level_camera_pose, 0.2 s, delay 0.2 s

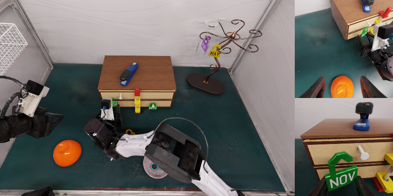R -136 592 400, 6 12 99, 100 0 -6, 42. L -298 451 268, 28 67 69, 93 0 -38, 56. Camera 688, 3 79 61, 100 -3 0
R466648350506512599600500494042 L425613317528567569593500462056

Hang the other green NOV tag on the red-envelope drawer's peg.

R466647354505512599600500495038
